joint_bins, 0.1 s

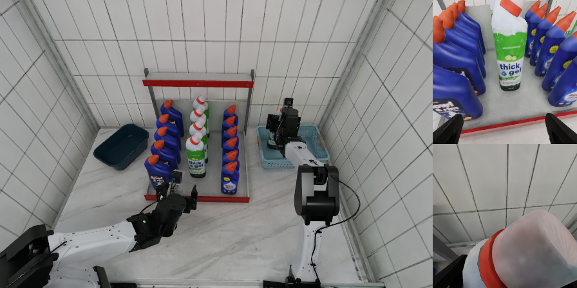R joints 5 122 93 9 8 3, 630 -330 195, 93 -14 -34, -15 -99 0, 83. L joints -56 78 38 12 -44 -17, 302 67 181, 93 -14 -34, -16 -99 -5, 86. Camera -116 -57 900, 65 1 -76, 1 -100 0

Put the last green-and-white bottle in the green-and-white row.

128 128 128 128 128 128 217 134 120 124 127 135 132 236
